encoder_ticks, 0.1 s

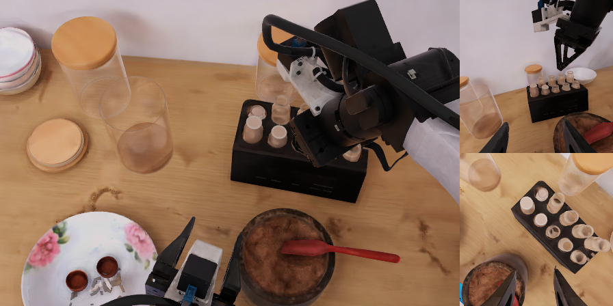R joints 15 95 90 -61 -4 -9, 376 -114 205, 38 18 -91, 44 -90 0, 38. L joints -47 62 8 55 -19 8, 260 30 197, 88 -47 1, -47 -87 -13, 54. Camera 41 42 799, 48 -7 -88, -14 -99 0
2222,3133,3075,1356,2007,1941,38,1508,2758,2141,2670,1835,2138,54

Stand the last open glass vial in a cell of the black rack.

done
